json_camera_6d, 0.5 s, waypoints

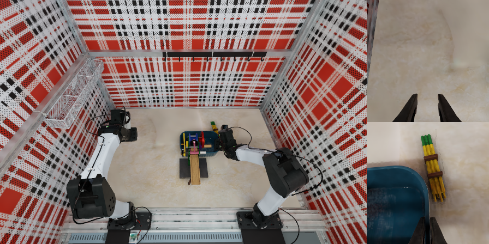R 219 123 978, -9 -9 99, 99 6 10, 6. L -278 72 850, -4 13 99, 100 -6 5, 27. Camera 895, 0 -64 -77
{"right": {"position": [0.219, 0.123, 0.978], "rotation": [0.070, -0.994, -0.081, 0.993, 0.063, 0.095], "gripper": 0.006}, "left": {"position": [-0.278, 0.072, 0.850], "rotation": [-0.065, -0.989, 0.131, 0.997, -0.058, 0.053], "gripper": 0.027}}

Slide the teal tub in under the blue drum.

{"right": {"position": [0.219, 0.127, 0.976], "rotation": [0.074, -0.993, -0.089, 0.994, 0.066, 0.092], "gripper": 0.000}, "left": {"position": [-0.278, 0.072, 0.850], "rotation": [-0.060, -0.989, 0.138, 0.997, -0.053, 0.058], "gripper": 0.028}}
